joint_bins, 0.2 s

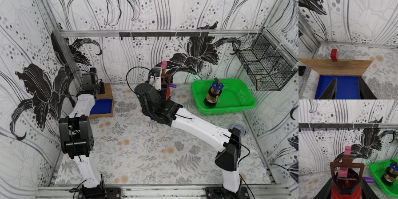R joints 57 112 116 -23 70 19, 392 26 394, 97 -23 -10, -23 -97 -1, 46. L joints 7 110 88 -14 4 1, 549 371 200, 81 6 -58, 7 -100 -1, 33. Camera -143 68 919, 63 0 -78, -1 -100 0

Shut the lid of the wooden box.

128 128 128 128 128 128 130 132 136 145 116 131 132 89
